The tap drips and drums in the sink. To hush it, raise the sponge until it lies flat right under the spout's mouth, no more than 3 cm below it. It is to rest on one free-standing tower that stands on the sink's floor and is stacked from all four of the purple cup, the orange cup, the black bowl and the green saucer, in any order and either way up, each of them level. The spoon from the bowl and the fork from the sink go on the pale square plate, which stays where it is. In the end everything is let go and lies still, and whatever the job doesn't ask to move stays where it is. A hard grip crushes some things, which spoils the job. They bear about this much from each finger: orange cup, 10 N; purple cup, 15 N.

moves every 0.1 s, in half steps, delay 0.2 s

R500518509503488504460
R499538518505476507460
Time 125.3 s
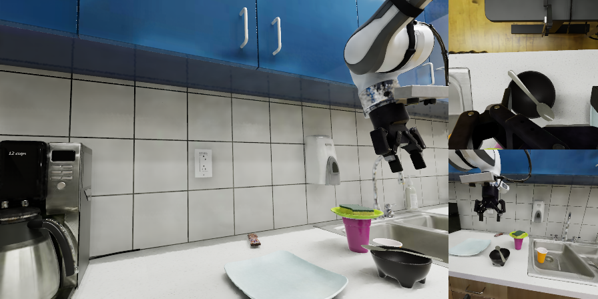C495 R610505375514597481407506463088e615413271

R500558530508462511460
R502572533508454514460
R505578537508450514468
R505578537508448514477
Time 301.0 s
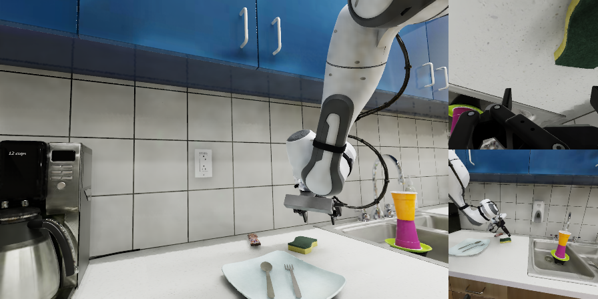C495 R581549443533583545418501558087e574432320

R462508486508512493500
R463506489508512493500
R464504491507512492500
R472504494507510492500
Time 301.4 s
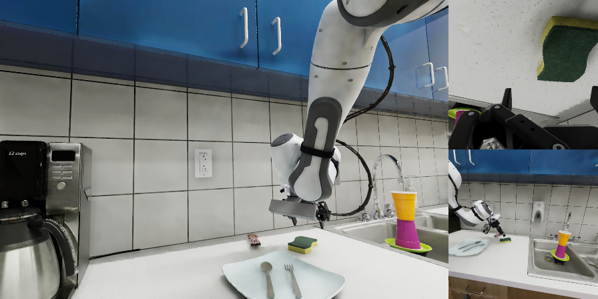C495 R571551440536581547421500561087e567434317

R481502497506508494500
R490502497506508494500
R495502497505508496500
R497502496503508495500
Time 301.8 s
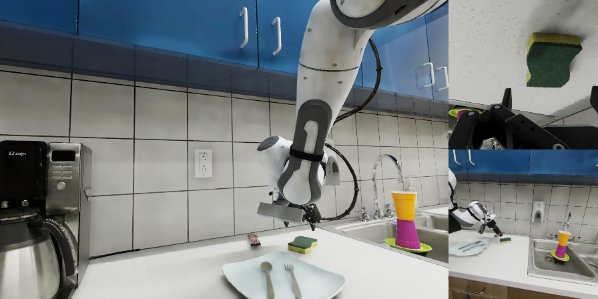C495 R565551439539579548422500563087e563436315

R497502496503506495500
R496502495503506495500
R496502495503506495500
R502502496502506496500
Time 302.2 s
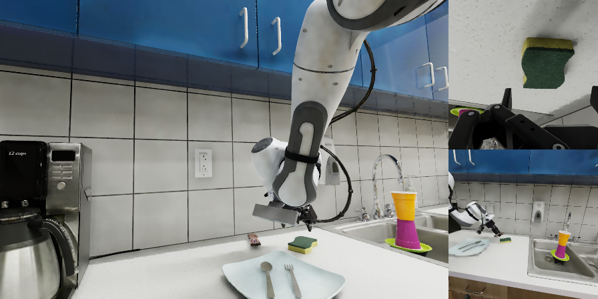C495 R562551439540578548423500564087e561437314

R507502499502506496500
R513502501
R516502500
R514500499
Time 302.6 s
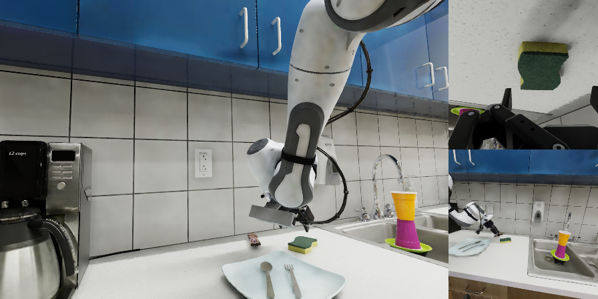C495 R560552438541577549424500565087e559438313

R513500498
R510500499
R507500499
hold
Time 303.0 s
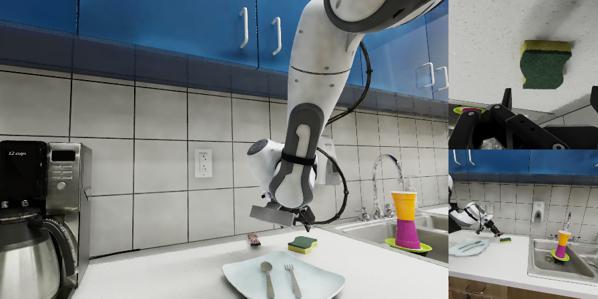C495 R561552438542577548425500566087e559438313

hold
hold
hold
R505520507500496500500
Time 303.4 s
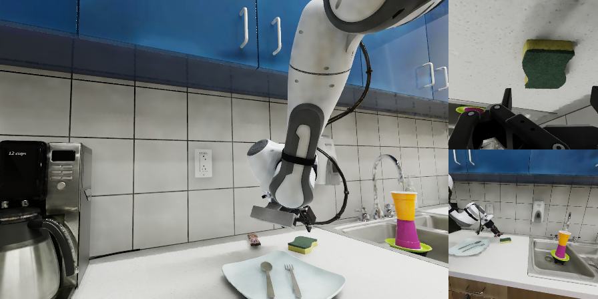C495 R562552438543577548425501566087e559438313

R513542514500494500500
R516558520500494500500
R516564525501492503500
R512562525500494504500
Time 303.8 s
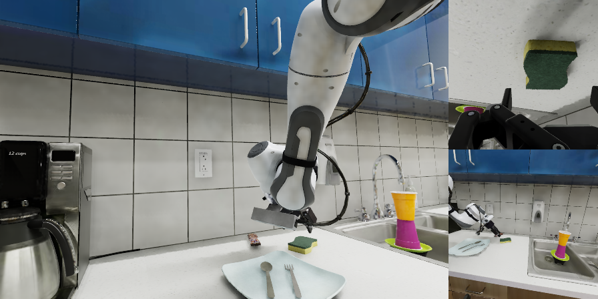C495 R563554439544576548425502566087e558439314

R505552523500494504500
R500540521500496504500
R494528515502496505500
R491524513501496507500
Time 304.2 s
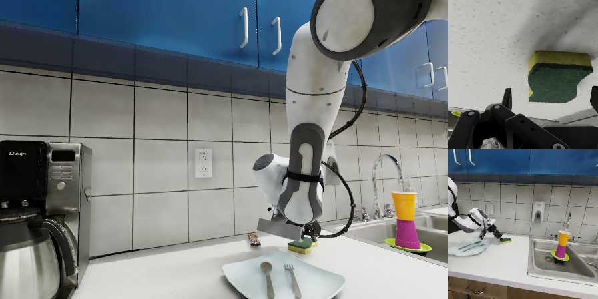C495 R567561441544576549424503565087e556444318

R491522511501498507500
R495524513499498506500
R497526514499498506500
R497528514499498506500
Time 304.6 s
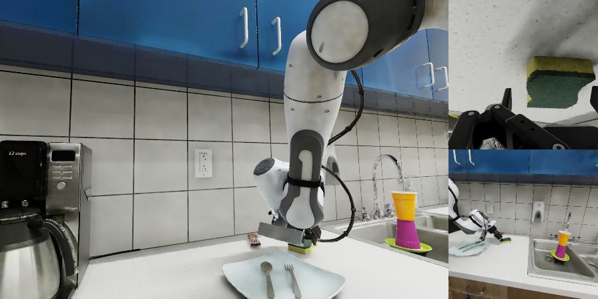C495 R567564442544575549423503564087e555446320

R494524511501498507500
R492518510501498507500
R490514506500498509500
R490510506500498509500
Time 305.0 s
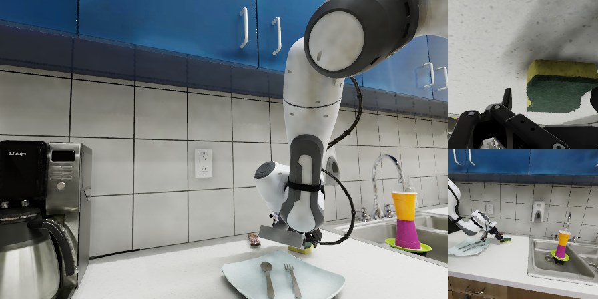C495 R568566443544575549423503564087e555448321

R491510504498498508500
R491510504498498508460
R494508503499498506460
R495504502500500504460
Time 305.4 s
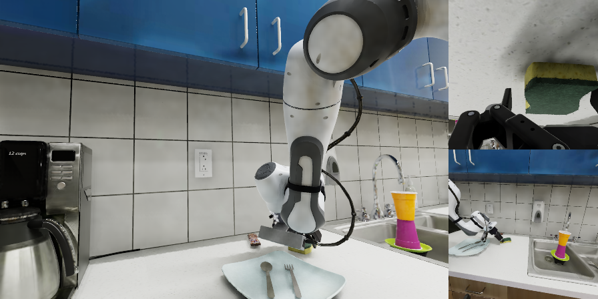C495 R568567444543575550423502564086e555448321

R496502498499500502460
R497500496497500501460
R497500496498498499460
R499500497498498499460
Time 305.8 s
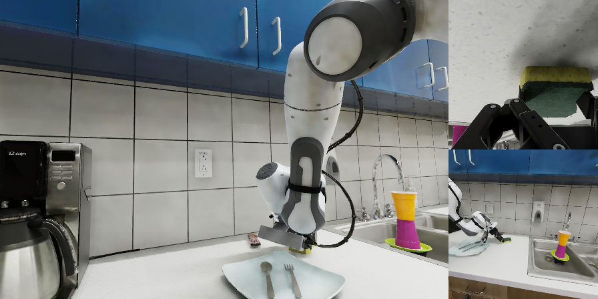C495 R567567444541576550423500564058e555448322

R501500498498498499460
R501498498498498499460
hold
hold
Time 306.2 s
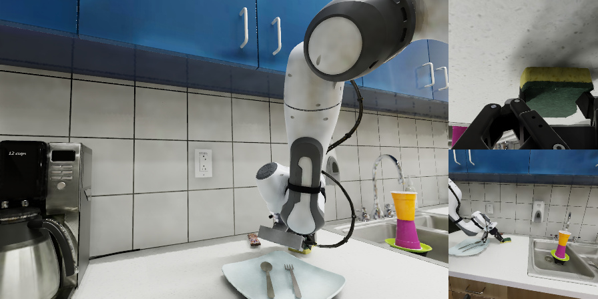C495 R567568444541576550423500564057e555449322

hold
hold
hold
hold
